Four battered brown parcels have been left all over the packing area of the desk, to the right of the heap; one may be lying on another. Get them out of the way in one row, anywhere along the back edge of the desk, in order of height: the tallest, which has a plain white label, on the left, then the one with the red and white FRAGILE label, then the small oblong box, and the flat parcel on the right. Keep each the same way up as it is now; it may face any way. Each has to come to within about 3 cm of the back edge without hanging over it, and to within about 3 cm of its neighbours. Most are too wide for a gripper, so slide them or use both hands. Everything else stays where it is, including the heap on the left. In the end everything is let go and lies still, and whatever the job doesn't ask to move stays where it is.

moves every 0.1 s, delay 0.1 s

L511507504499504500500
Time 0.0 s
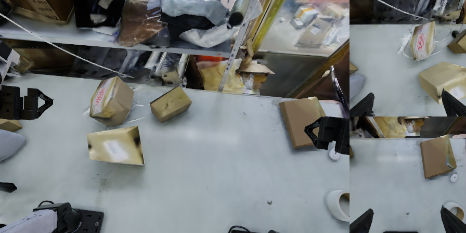C566 R588600286505587548599500488092 L413598305506586551599500488092

L522515507499507501500
L531521511498510501500
L534523511497511502500
L530521511498510502500
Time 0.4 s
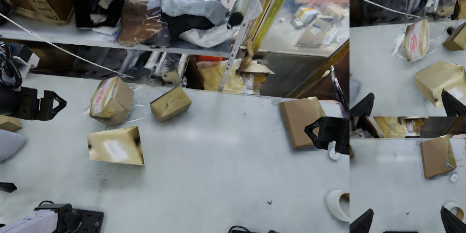C566 R588600286505587548599500488092 L421603307511587548598500479092

L530522511498510502500
L531523511498510502500
L533523512497511502500
L534525512497511502500
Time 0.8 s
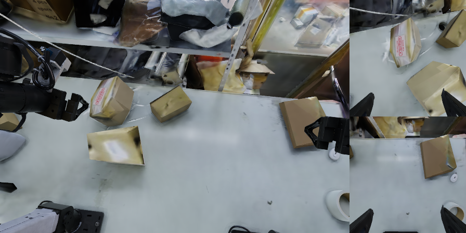C566 R588600286505587548599500488092 L431610311515588545594501467092

L534525512497511502500
L534525511497511502500
L534524511498511502500
L535525511498512502500
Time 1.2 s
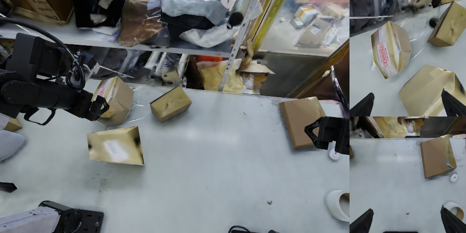C566 R588600286505587548599500488092 L443619315519590540590501455092

L535525511498513503500
L535525511498513503500
L536525511498514503500
L535523511498514502500
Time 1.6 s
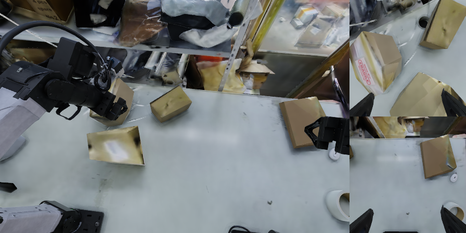C566 R588600286505587548599500488092 L454627319522591534584501445092

L536521512499515502500
L538517515500515501500
L541513516501515500500
L542513516501515499500
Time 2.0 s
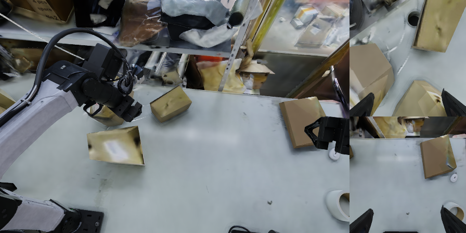C566 R588600286505587548599500488092 L465638323521594526575501434092

L542514515501515499500
L539513513501515498500
L532507510501512498500
L528504509501511497500
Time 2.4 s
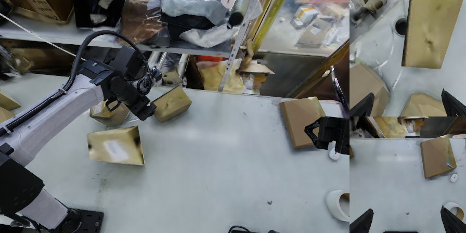C566 R588600286505587548599500488092 L474646327522595521567501426092

L526502509502510497500
L525503507501510497500
L523503506501509498500
L521501506501508497500
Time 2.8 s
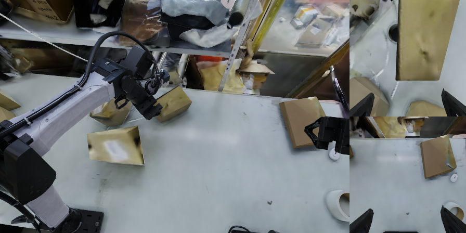C566 R588600286505587548599500488092 L478648328523595520563501422092

L519499505501507497500
L518499504501507497500
L518499504501507497500
L518500503501507498500
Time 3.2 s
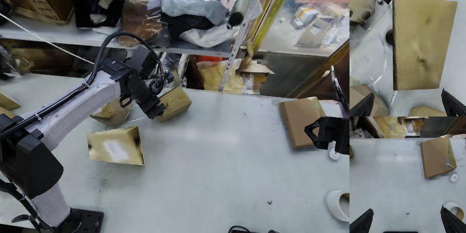C566 R588600286505587548599500488092 L481650330524595518560500420092

L517499503501506498500
L514498502501505498500
L512496501501504497500
L510496501501504497500
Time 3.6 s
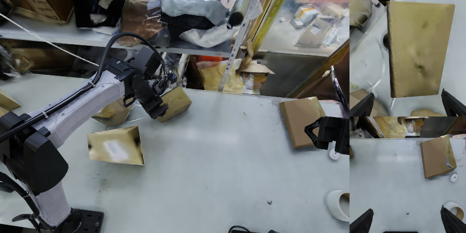C566 R588600286505587548599500488092 L483651330524595518558500418092

L510495501501504497500
L510496501501504497500
L510496501501503498500
L510496501501503498500
L510496501501503498500
L510495501501503497500
L510495502501503497500
L508496501501503498500
L508497501501503498500
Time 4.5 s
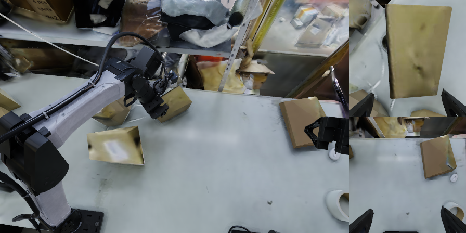C566 R588600286505587548599500488092 L484651330525595518557500418092

L507497501501503498500
L507498501501503498500
L507497501501502498500
L507498501
L507497501
L507498501
L507498501
L507498501
L507498501
L507498501
L506498500
L504498501
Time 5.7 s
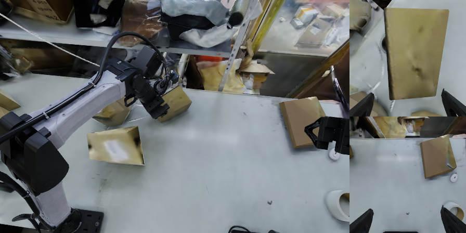C566 R588600286505587548599500488092 L485651330526595518556500417092

L502498501
L502498501
L501499501
L501499501
L503499499500502500500
L505499497
L506499496500503500500
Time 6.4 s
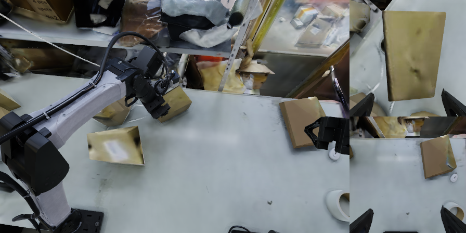C566 R588600286505587548599500488092 L485650330527595518556500417092

L504499497
L501499499
hold
hold
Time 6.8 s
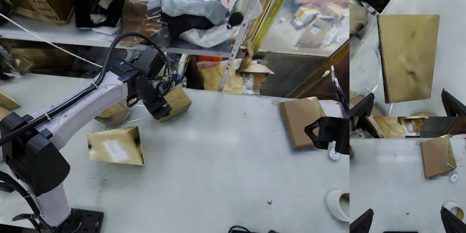C566 R588600286505587548599500488092 L487650330527594518554500416092

hold
L499503499
L499506499
L499509499
L499512499
L497516497
L496518495
L495518494497500502500
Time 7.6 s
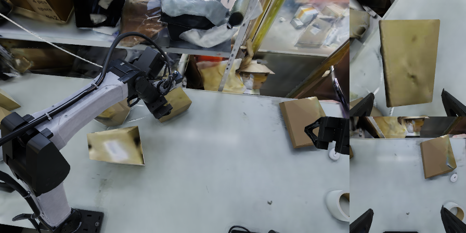C566 R588600286505587548599500488092 L488651331529594520554501416092

L496518495
L496518495
L496519495
L495520494
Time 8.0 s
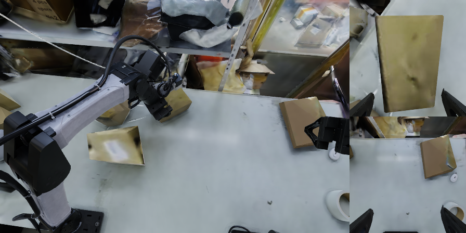C566 R588600286505587548599500488092 L488653331529594519554501416092

L495518494
L497517496497500502500
L500515498
L502515499
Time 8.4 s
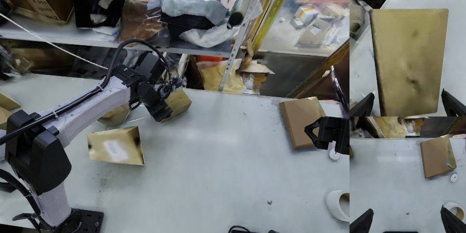C566 R588600286505587548599500488092 L487656330528594518554501416092

L504512501
L506508502
L506504503
L507503504
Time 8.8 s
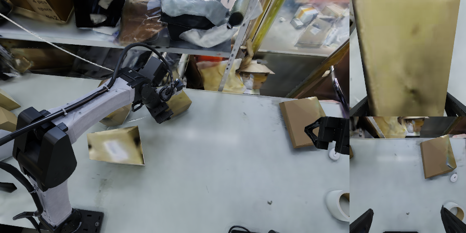C566 R588600286505587548599500488092 L488661330526595516553499415092

L507502505
L507504506
L507505506
L508505506
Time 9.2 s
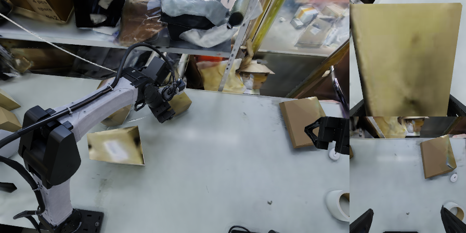C566 R588600286505587548599500488092 L490662332527595516553500415092

L507503504
L507503504
L506503505
L507504506
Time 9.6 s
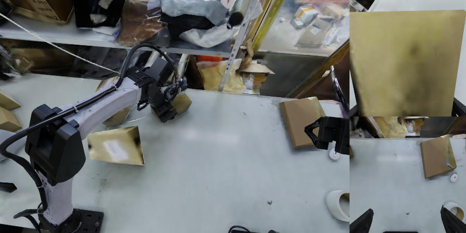C566 R588600286505587548599500488092 L492663332527595516552500415092

L507505506
L507505506
L506504505
L503502504501498499495
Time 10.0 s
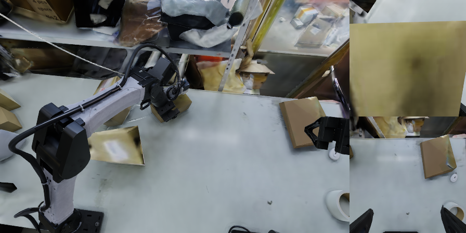C566 R588600286505587548599500488092 L494665334527595516552499415092

L502501503501498499495
L501500502501498500490
L500501500500498500490
L500501500500498500490
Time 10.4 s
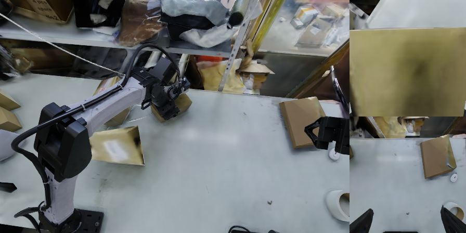C566 R588600286505587548599500488092 L495665335528595517552500415082

L500501500500498500490
L500501500500498500490
L500501500500498500490
L500501500500498500495
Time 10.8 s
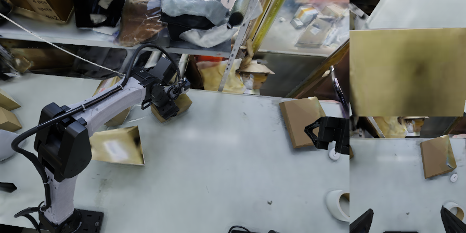C566 R588600286505587548599500488092 L495665334528595517552500415077

L500501500500498500495
L499501500500499500495
L499501500500499500505
hold
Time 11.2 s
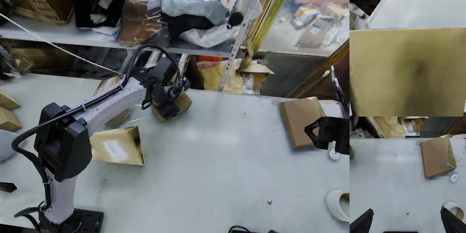C566 R588600286505587548599500488092 L495665335528594517553500415077

hold
L498501500
L498501500
L498501499
L498501499
L498501499
L498501499
L498501499
L498501499
L498501499
L498501499
L498501499
L498501499
L499492500
L499482501501500500500
L501470502
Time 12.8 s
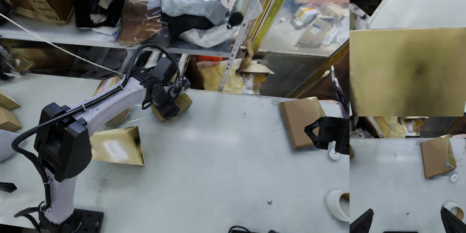C566 R588600286505587548599500488092 L495665335528594517554499416077

L503458504503499498500
L520458503505495497500
L534464498506492496500
L539471493504490497500
